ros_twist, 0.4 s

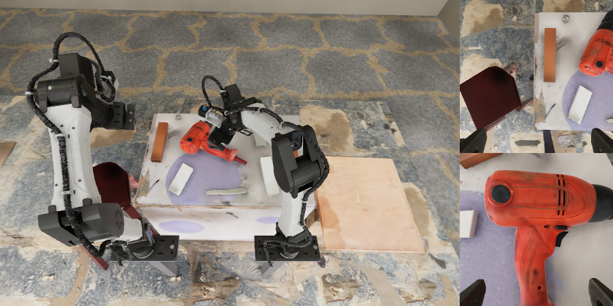R 369 6 264, 21 46 -86, 91 -42 0, 94. L 274 279 458, 47 1 -88, 0 -100 -1, 94. Camera -186 -30 1007, 55 -1 -84, 0 -100 2

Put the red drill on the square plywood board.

right_twist: {linear: {x: 0.001, y: 0.016, z: -0.053}, angular: {x: 0.00, y: -0.01, z: 0.00}}
right_gripper: {position: 0.094}
left_twist: {linear: {x: 0.000, y: 0.000, z: 0.000}, angular: {x: 0.00, y: 0.00, z: 0.00}}
left_gripper: {position: 0.094}
